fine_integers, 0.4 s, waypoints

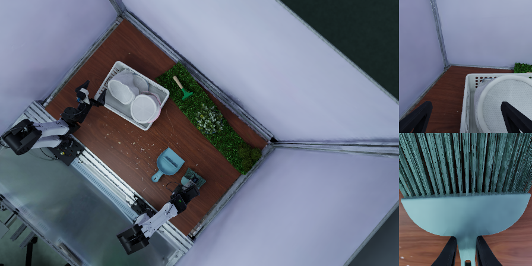R 231 -373 24, 7 -2 -100, 1 -100 3, 28. L 350 328 152, 97 24 -4, 24 -97 -6, 93. Camera 482 -261 1391, 3 3 -100, 66 -75 0
23061,-37315,2398,31147,228,1068,2768,34979,32756,15218,-21201,-1922,-20196,9320

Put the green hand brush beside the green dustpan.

22792,-36874,1819,31424,220,1082,4654,34977,32757,15220,-21200,-1922,-20198,9320
